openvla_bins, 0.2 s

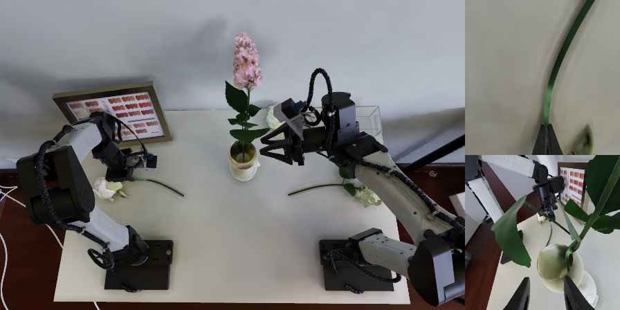R 80 -22 717, -95 11 29, 14 -70 70, 35. L -320 74 936, 17 56 81, 7 82 -57, 1. Camera 910, -4 -32 -95

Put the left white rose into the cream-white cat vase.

128 128 128 128 128 128 98 128 124 113 128 128 128 0
